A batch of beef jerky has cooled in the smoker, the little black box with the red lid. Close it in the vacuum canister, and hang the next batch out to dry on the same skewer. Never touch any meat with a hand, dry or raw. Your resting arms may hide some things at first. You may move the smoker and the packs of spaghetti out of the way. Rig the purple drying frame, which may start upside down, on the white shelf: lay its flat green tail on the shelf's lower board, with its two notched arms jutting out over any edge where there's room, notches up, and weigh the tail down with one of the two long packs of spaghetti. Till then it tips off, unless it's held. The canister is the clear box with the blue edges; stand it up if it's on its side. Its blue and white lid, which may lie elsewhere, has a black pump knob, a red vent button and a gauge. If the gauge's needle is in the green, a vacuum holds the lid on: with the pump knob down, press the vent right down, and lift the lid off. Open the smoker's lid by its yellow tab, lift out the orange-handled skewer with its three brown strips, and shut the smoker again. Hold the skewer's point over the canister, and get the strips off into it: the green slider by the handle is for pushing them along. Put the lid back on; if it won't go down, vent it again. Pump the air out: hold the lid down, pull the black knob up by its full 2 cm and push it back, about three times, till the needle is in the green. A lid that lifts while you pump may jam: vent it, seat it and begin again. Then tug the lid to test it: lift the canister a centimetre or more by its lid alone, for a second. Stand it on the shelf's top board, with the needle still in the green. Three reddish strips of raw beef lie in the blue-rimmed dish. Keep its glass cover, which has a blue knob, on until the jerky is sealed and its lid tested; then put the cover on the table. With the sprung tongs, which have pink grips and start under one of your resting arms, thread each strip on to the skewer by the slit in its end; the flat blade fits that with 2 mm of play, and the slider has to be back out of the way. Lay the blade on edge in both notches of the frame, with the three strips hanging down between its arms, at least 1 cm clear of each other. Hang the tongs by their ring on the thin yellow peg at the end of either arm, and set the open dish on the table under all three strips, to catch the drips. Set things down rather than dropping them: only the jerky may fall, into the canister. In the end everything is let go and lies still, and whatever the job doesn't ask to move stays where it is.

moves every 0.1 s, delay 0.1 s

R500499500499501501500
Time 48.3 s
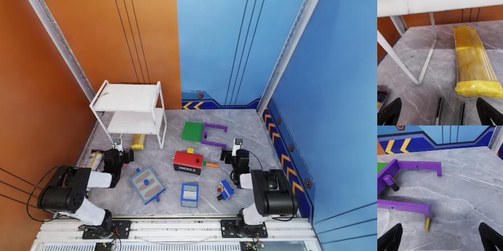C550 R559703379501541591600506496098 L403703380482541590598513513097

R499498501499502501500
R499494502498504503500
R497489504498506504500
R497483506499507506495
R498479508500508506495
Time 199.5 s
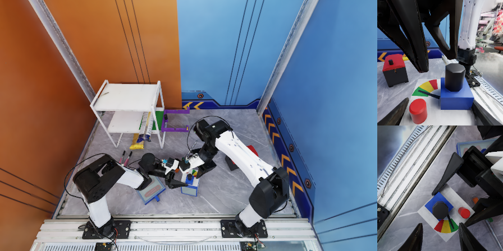C550 R504670328458586472445500583045 L500681329598501479479498402076

L501501502
L500503501
L500503501
L500503501
L500503501
L500503501
L500503501
L500503501
L500503501
R502497502501503499500 L500503501
R505494505502506499500 L501503501
R510488510503512499500 L497496502
R514482513505517498500 L494490503499498501490
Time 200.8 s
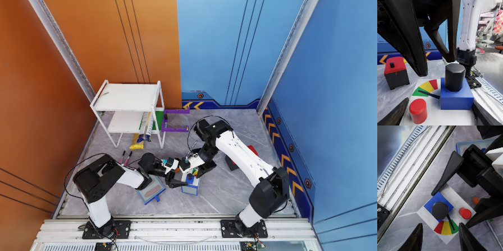C550 R504670328458586473446501584045 L500680329598500479479500402076

R517476515507521498500 L488477506499496501490
R518471516509522498500 L482463509500494501490
R516471517510521498500 L477455510501494500490
R515474516509519498500 L476457510500494501490
R514477515508517497500 L477464510497494502490
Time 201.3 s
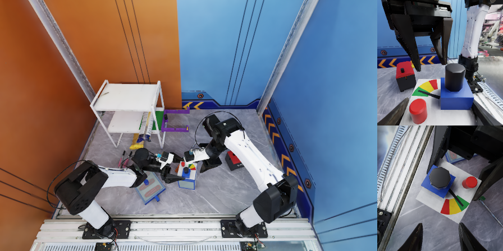C550 R510665333454588485466499594045 L495669332599499485485502401076

R512480513508515498500 L479467510496495503490
R511480511508513498500 L479465509496495503490
R510481509507511498500 L478462509497495502490
R507483508507509499500 L484472505497497502490
R505485506507506499500 L484473506497498502490
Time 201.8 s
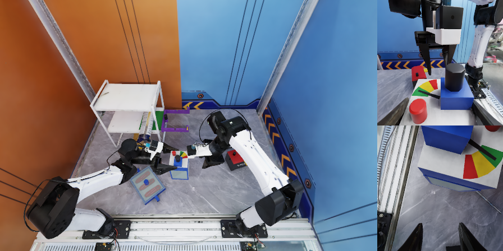C550 R513662336455589493480497598045 L486654338600499495495501400076

R505488504506504499500 L483473507496497502490
R504488504506503499500 L478467510497496502490
R504487503506503499500 L483470505499497501490
R504487503506503500500 L483468504500497501490
R503489502506503500500 L482469505499497501490
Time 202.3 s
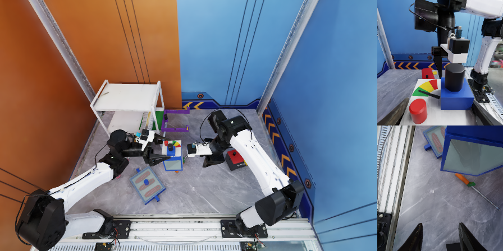C550 R513661337455589496482496598045 L480643343600500503503500400076

R502493501504502500500 L478466508498496501490
R501497502 L482472506499497501490
R499500503 L482470505499497501490
R499502502 L481470505498497501490
R499502501 L476465509498495501490
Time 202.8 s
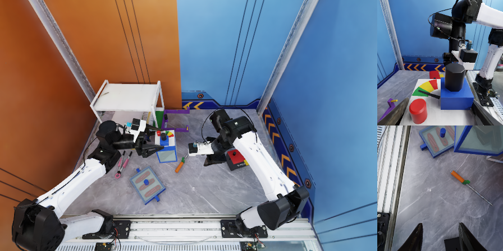C550 R514658337455589501485491598045 L473633348599501510510500401076

R499502501 L481472505499496500490
R499502501 L482472505499497500490
R499502501 L481473506498497501490
R499502501 L477467511498495501490
R499502501 L482475510498496500490
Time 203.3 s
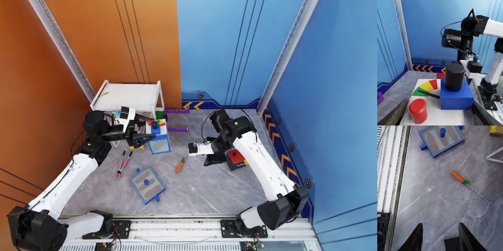C550 R514658337455589501485492598045 L465621353598500519519501402076

L483481513497496501490
L482486517494496501490
L477481522494494501490
L481484517496494501490
L482484515496495500490
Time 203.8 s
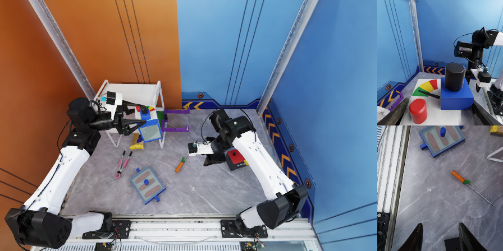C550 R514658337456590500485492599045 L456610361596500528528502404076

L481485518496495500490
L477482525495493500490
L481488521495494500490
L481489521495493500490
L480490523495493500490
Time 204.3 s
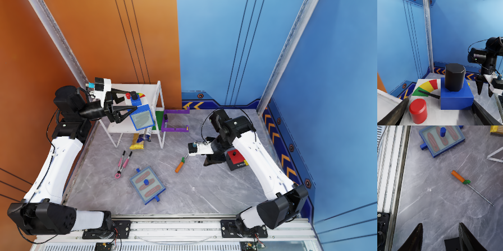C550 R514658337456590500485492599045 L449602369593499537537503407076

L476487529495491500490
L471488535496489500490
L471492537496488500490
L472494537496488500490
L480498527496491499490
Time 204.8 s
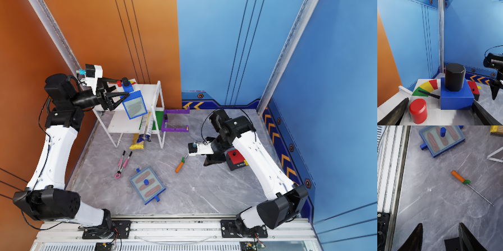C550 R514658337456590500485492599045 L439595381588500548548502412076

L480500528496491499490
L479501530497491499490
L475498536498489500490
L479499528498490500490
L480504528498490499490
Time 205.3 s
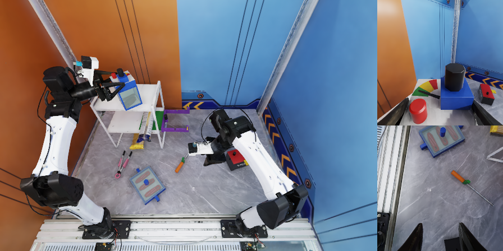C550 R514658337456590500485492599045 L431595393582500558558501418076

L482507526498491499490
L483506526499492500490
L482504526500492500490
L486500518501494500490
L491502508502496500490
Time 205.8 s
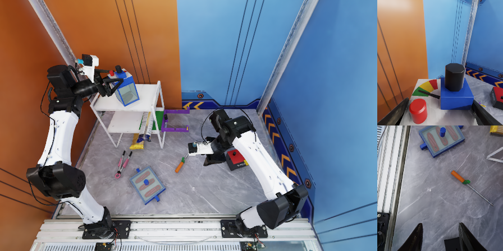C550 R514658337455590500485492599045 L425600404575503566566498425076

L496502501503499500490
L498503497503500500490
L499506497
L499503495
L499500493504500500490
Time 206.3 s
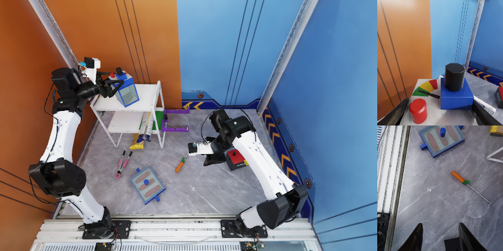C550 R514658337455589500485492599045 L423604408574503568568497426076

L499500491
L499501491
L499503492
L499504493
L499504493
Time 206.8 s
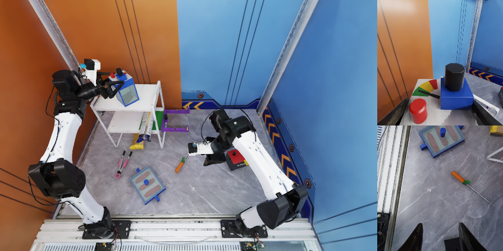C550 R514658337455589500485492599045 L423604407574500568568501426076

L500504494497500500490
L500504494497500500490
L500504494497500500490
L499504494497500500490
L500504494497500500490
L500504495497500500490
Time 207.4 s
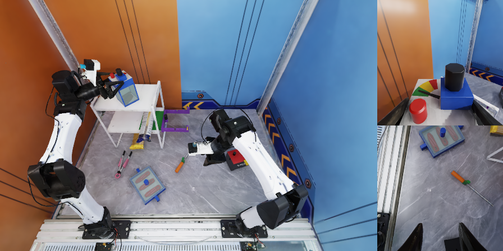C550 R514658337455589500485492598045 L423604407573500568568501427076

L500504497
L500504499
L500503500
L500503500
L500503501
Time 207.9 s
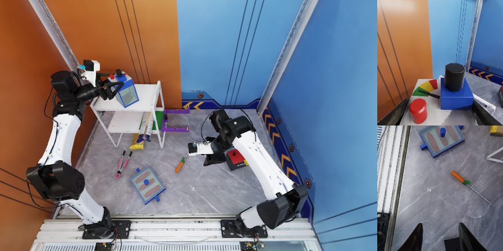C550 R514658337455589500485492598045 L423604405573501568568501427076

L500503501
L499503501
L499503501
L499503501
L499503501
L499502501
L499502501
R490506499500501499500 L500502501499500499523
R481511498499502498500 L500502501499500499523
R470518498499504497500 L496502498499500499521
R465523500499506496500 L494502495
R463525504499509495500 L492502493
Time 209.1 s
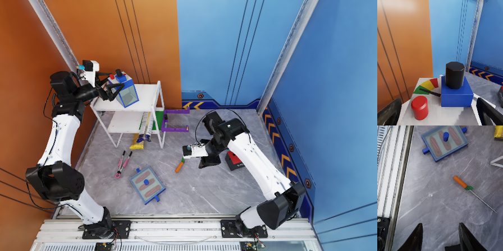C550 R508661335456590498482493598045 L422605405573501569569500427097

R463525507500511495505 L489500488
R462525508501512495505 L486499485
R462525508501512496500 L484499482
R462524508502512496500 L487499484
R462524508502511496500 L492500488500503500500
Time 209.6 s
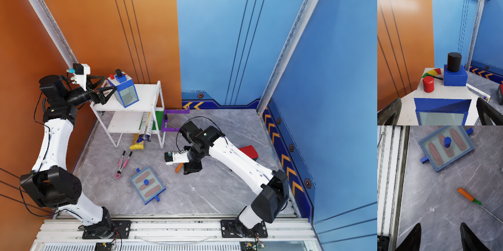C550 R492671334461592497487498599049 L415605399571501570570499429097

R461523507502511496500 L495502491500503500500
R460522507502511496500 L498503495
R459519509503511497500 L500504498
R457515510504511499500 L502503501
R456513510504510499500 L502503502
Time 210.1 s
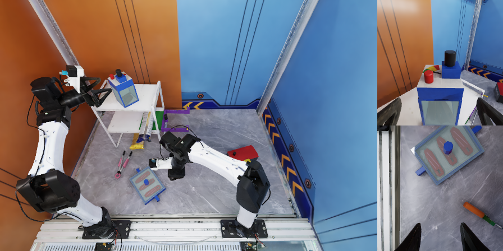C550 R477683332468595496493502600049 L413604396572501569569500428097

R455513509504510499500 L502503502
R455514508504510499500 L502503502
R458514507504510499500 L501503502
R462512507504509499500 L501502502
R466509508504509499500 L501502502
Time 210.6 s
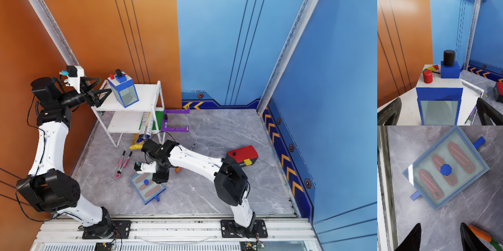C550 R461692331472596498500502600049 L413604396573501568568500427097

R472506507504508500500 L500502502
R477503506504507500500 L499502502
R482502506503506500500 L499502502
R483500506503505500500 L500502502
R487501505503504500500 L500502502
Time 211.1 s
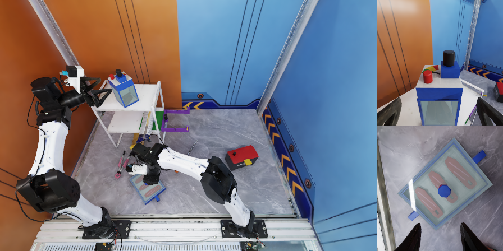C550 R452696332473596499505502600049 L413604396573501568568500427097

R489501503503504499500 L499502502
R490501502503504499500 L499502502
R489500503503504499500 L499502502
R490501503503504499500 L500502502
R494500504503503499500 L499502502
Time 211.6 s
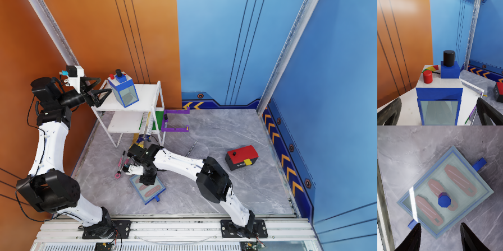C550 R448698332473596500507502600049 L413604396573501568568500427097

R497499503503503499500 L499502502
R498497504503503499500
R498497503503503499500
R498497503503502499500
R497497503503502499500
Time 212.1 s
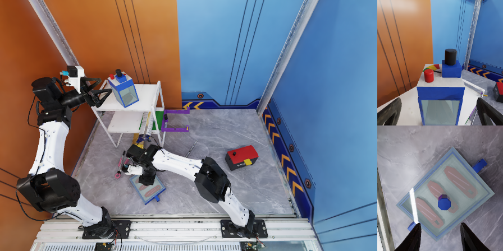C550 R448699332473596500508502600049 L413605396573501568568500427097

R498497503502502499500
R499499502
hold
hold
hold
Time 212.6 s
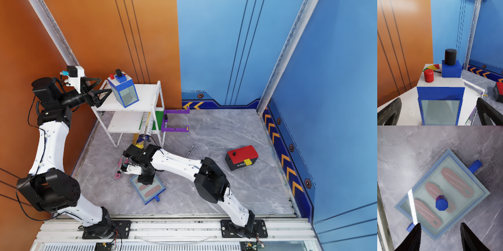C550 R447698333474597503509500600049 L413605396573501568568500427097

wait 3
R498504500
R497510501500499501500
R494520501
R491529502500498501500
R491535501
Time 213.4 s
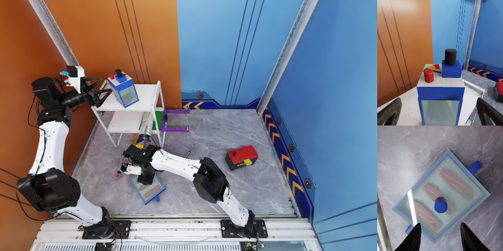C550 R446700333474597503510500600049 L413605396573501568568500427097

R492536500
R493528499
R494520499
R495513500
R497512499
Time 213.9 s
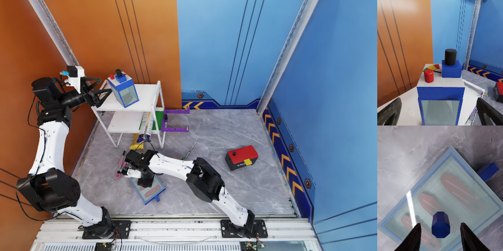C550 R444709334475597502509500600049 L413605396573501568568500427097

R499511499
R500510498
R501509498
R501508498
R501508498500498500460
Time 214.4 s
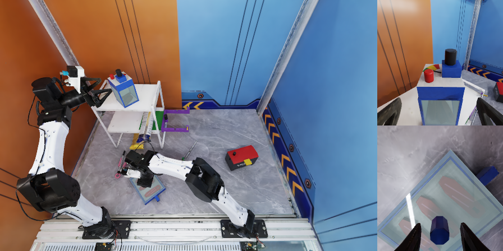C550 R443710334474596503509499600049 L413605396573501568568500427097

R501507498500498500460
R501507497500498499468
R502506499500499499480
R502506499500499499480
R502506499500499499480
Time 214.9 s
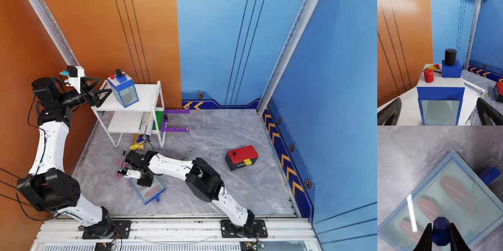C550 R443711334473596502509500600022 L413605396573501568568500427097

R502501499
R502497499
R502488499
R502480499
R502476498
R501472499
R499475501
R499479502
R498482502
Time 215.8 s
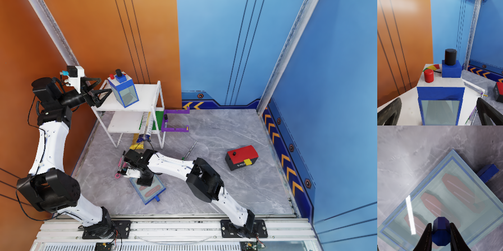C550 R444708333476597501508501600022 L413605396573501568568500427097

R498483502
R497483502502499503490
R496483503502499503490
R496483503502500503490
R496485503502500503490
